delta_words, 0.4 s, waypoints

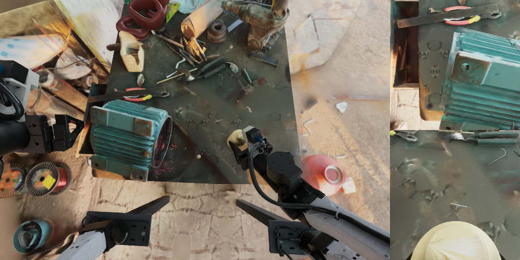R 136 575 130, -46 46 76, 86 0 52, 55. L -299 350 114, 4 88 48, 100 -2 -5, 92. Camera 669, -2 96 27, 100 2 0

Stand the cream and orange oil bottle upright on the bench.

R down 42 near 4 cw 2 close 40 L right 0
